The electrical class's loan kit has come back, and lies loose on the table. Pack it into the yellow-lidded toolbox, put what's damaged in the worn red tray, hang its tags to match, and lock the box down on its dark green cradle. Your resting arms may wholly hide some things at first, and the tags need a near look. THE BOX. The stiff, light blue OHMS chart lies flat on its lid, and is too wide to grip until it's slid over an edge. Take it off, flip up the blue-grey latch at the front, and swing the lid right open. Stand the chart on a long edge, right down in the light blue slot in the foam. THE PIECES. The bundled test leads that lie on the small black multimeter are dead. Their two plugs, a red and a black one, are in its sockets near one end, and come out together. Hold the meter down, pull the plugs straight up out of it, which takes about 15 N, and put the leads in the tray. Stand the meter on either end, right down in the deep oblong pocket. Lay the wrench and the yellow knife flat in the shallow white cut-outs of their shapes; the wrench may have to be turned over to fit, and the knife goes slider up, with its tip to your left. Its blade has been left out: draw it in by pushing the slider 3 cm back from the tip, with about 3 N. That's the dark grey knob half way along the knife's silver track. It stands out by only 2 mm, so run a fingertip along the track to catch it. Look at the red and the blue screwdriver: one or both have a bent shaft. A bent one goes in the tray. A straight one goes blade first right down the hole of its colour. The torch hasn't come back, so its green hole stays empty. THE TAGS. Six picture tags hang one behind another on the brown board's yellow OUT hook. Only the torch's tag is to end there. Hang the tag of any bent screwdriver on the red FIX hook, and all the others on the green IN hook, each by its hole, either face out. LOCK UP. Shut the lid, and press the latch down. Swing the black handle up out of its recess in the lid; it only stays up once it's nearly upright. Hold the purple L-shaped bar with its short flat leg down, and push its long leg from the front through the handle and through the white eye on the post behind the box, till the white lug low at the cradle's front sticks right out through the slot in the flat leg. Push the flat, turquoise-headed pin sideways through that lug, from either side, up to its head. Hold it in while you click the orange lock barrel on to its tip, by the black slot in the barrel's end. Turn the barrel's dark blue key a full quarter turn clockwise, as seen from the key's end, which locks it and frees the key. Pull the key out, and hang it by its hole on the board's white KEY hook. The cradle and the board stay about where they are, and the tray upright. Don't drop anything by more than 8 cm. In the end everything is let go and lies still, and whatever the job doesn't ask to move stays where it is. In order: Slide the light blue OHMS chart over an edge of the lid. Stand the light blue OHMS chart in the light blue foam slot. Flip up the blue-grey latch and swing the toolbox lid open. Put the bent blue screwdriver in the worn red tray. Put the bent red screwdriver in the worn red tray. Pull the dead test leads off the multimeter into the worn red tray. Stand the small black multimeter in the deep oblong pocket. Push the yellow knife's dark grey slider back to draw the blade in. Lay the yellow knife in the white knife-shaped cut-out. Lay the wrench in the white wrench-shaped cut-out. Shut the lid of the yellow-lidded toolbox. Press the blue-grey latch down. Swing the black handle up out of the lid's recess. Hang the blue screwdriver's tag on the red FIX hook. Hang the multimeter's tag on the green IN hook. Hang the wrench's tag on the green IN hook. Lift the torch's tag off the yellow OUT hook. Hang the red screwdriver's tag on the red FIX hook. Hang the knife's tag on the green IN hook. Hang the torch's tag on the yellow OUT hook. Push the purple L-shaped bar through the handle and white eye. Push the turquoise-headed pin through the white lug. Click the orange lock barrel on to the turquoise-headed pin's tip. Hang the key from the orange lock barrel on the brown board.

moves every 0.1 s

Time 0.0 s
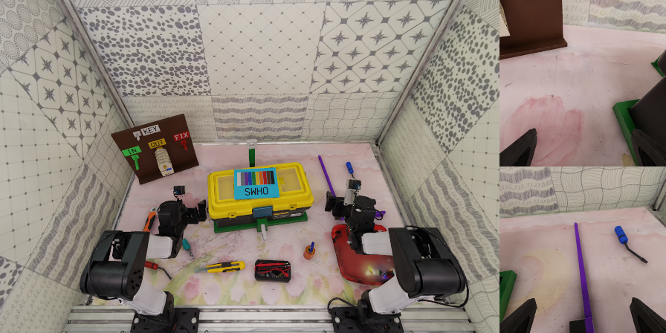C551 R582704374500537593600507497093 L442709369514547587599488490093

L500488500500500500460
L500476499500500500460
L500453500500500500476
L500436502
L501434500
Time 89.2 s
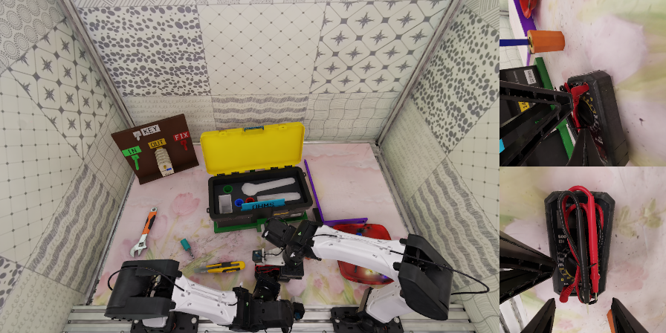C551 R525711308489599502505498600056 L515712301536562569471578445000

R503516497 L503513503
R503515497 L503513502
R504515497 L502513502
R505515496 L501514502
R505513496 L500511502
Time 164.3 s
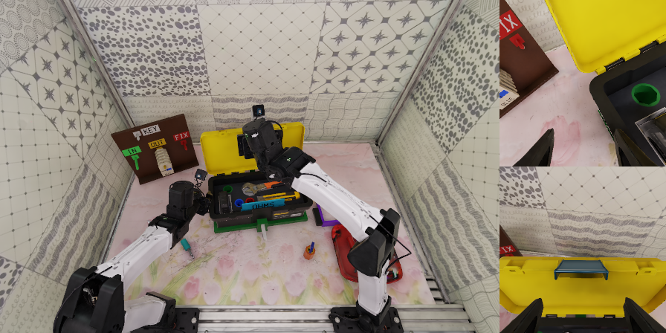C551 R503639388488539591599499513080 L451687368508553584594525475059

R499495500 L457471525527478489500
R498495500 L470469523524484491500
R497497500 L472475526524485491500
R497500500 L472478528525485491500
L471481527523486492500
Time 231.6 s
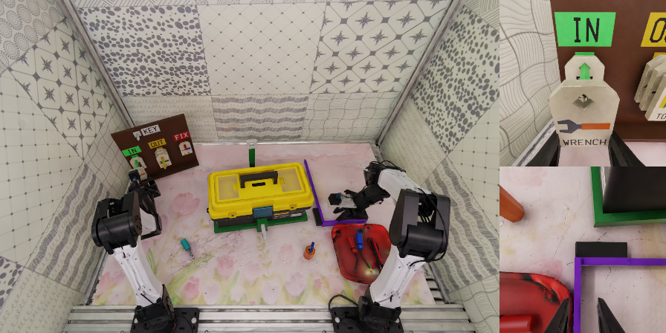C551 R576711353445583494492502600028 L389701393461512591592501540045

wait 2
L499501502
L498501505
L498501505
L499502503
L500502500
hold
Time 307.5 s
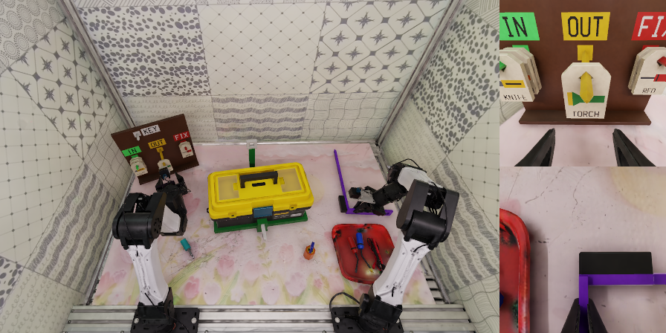C551 R598719362446584502506502600008 L415702395460513591592502540057

R501500495
R499500497
hold
hold
hold
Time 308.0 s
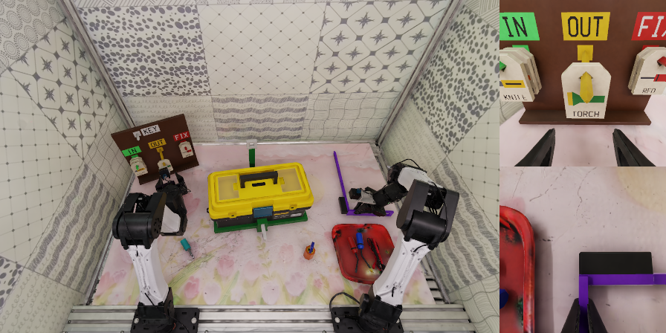C551 R598719361446584500506503600008 L415702395460513591592502540057

hold
hold
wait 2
R500498501501500500523 L505499491500505500500
R500498501501500500523 L510498483500511500500
R500487501501500500518 L516495471500517500500
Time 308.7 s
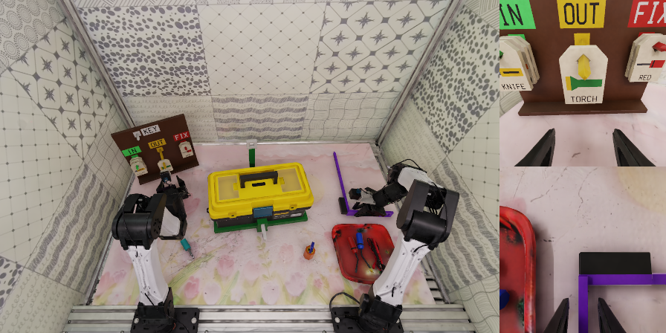C551 R598719361446584501505503600029 L417705391465517592594503535057

R500476500 L522484468502522501500
R497476503500500493500 L523477467504525501500
R495479506499500486500 L526477468505527502500
R493488507498501479540 L528481467504528502500
R492497509496501474540 L530484466503529502500
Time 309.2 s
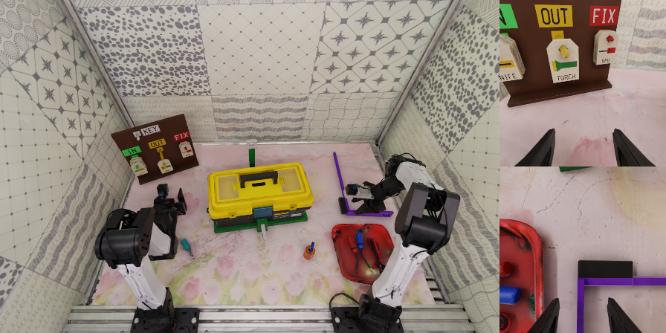C551 R595711362455589501503501600058 L423702376492518598600501508057

R497502511497503471540 L531484465503529503500
R502506512497504469521 L532484464502530503500
R505505513498505469512 L533489462501530503500
R505504513499505468500 L533493460499530503500
R506501516501505468500 L534499458498531502500
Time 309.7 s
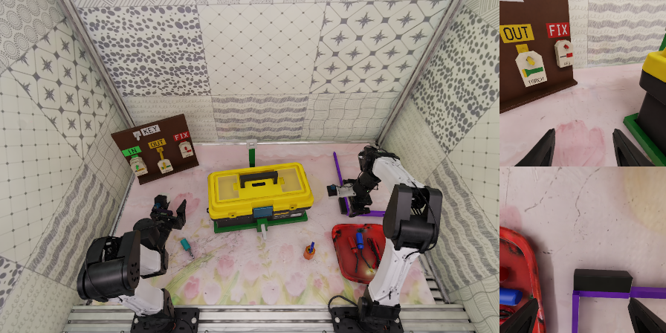C551 R589712364486599495501505600089 L431696362523515596597502477057

R506499518503505467500 L534501457497531502500
R507497520504505469500 L534503456496531502500
R508499519503505472500 L535504455495531502500
R510501515503505480500 L534505453495531501500
R512505510501505486500 L533509452493530500500
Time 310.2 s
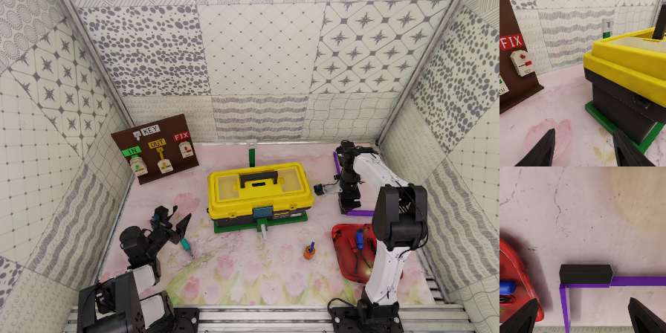C551 R587709369513599499502501600089 L440691348551516584585507447057

R512509505499504491500 L527513462492524499500
R509509505499503493500 L525512465492522498500
R508509505499503494500 L521509470493520498500
R507509505499503495500 L518501473497518499500
R506508504499502496500 L515497476499516499500
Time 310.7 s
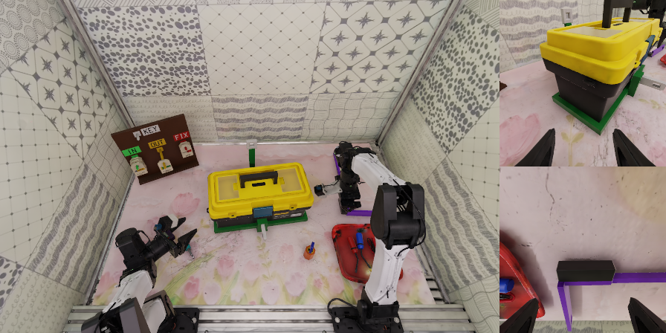C551 R589711369518598497505502600089 L447694337569521570571503429057

R503504504 L514498478499513499500
R501500504 L511498481498511498500
R500498503 L510497483499510498500
R500499502 L508496486500509498500
L508496486500508498500
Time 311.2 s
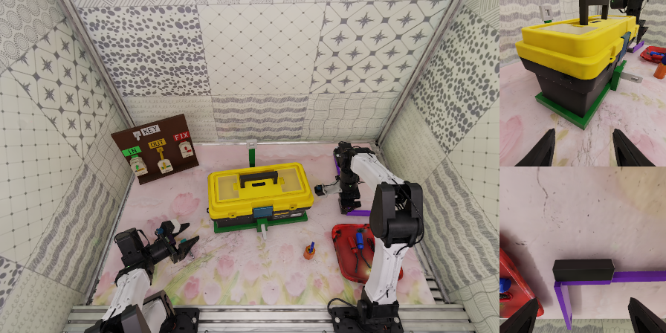C551 R590711370520598497506502600089 L449694332576523562563502422057

L508495486500508498500
L507494489501507498500
L505494492501505498500
L504494494501504498500
L502494496501503498500
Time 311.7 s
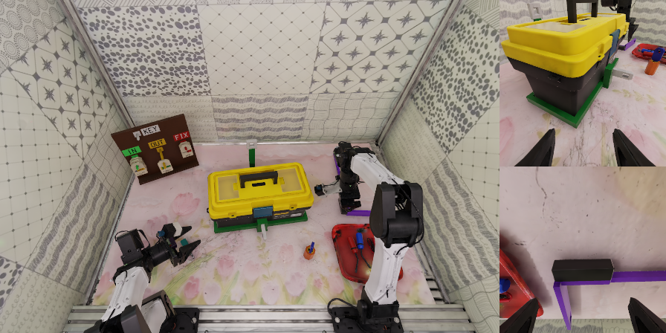C551 R590711370520598497506502600089 L451695329578524558559502419057

L502493497501503497500
L502492498502502497500
L501494498501502498500
L501496499
L500498499
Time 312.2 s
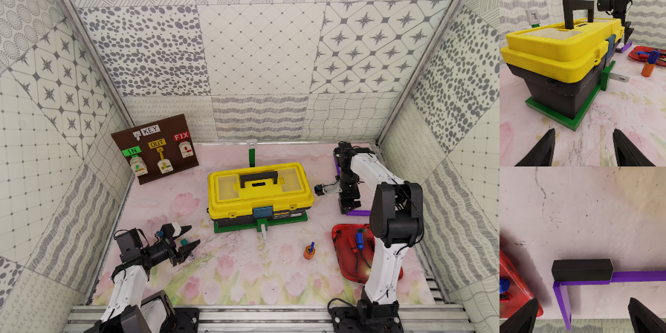C551 R590711370520598497506502600089 L451693329580522556557503418057

hold
hold
hold
hold
hold
R498509499
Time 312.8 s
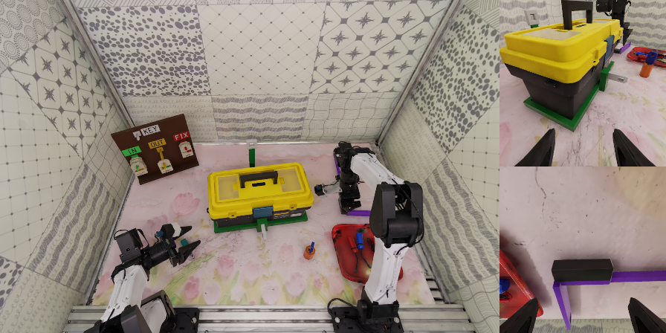C551 R590711370520598497506501600089 L451693328580521556557502418057

R497515499500498500500
R497517498
R497519496
R496518497499497500500
R496519496498497500500
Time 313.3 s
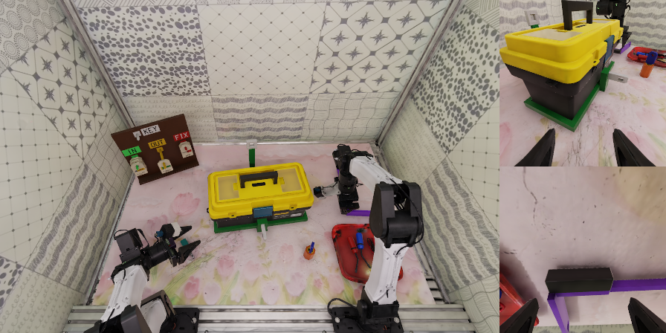C551 R590715370520598499505500600089 L451692328580521556557502418057

R496518495498497500500
R497517496498498500500
R498516496
R498516496
R498516495497498500500
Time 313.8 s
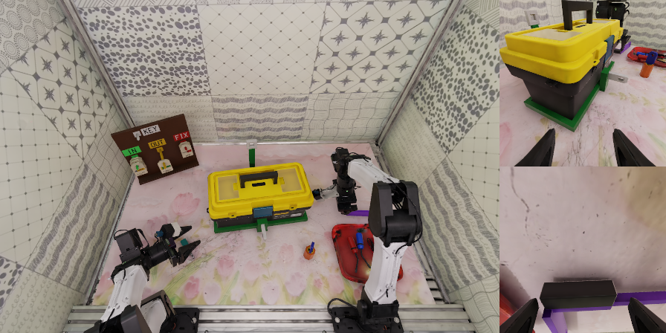C551 R589719371520598500505499600089 L451692328580521556557502418057

R498513495497498500500
R498510495497498500500
R498508494
R498507494
R499507494
R499507494
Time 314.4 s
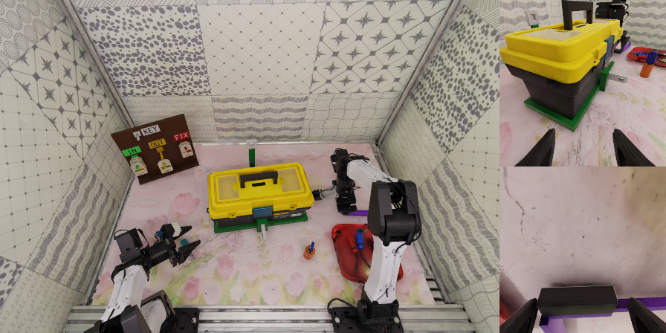C551 R589720371520598499504500600089 L451692328580521556557502418057

R499507494
R499505496
R499502498
hold
hold
hold
